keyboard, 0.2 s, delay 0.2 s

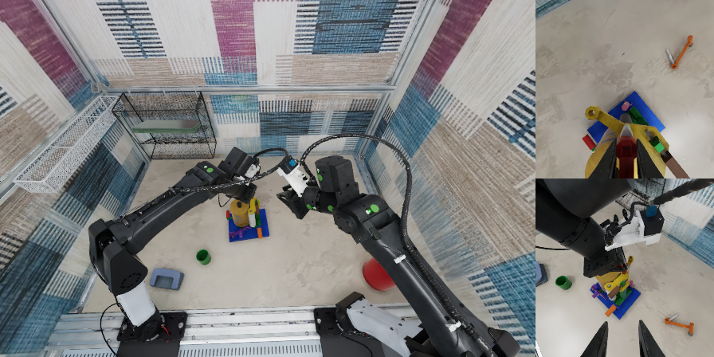R 38 469 323, -65 55 53, 64 1 77, 26. L -73 590 409, 26 87 43, 86 -1 -50, 17. Camera 794, -1 78 62, 100 1 0

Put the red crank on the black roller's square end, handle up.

L> a1 f10 w1 x17
